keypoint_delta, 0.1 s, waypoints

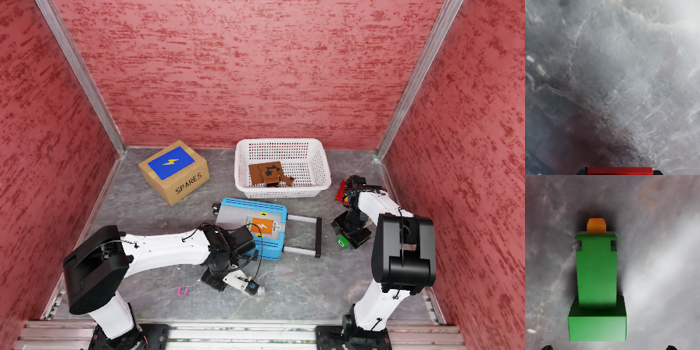R 289 832 421, 1 100 -2, 58 -2 -82, 58. L -105 840 290, 1 100 1, -48 1 -88, 32. Camera 882, 1 77 64, 100 -1 0

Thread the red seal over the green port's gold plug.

R494490498510497523512503513 L500499500501500503497501495
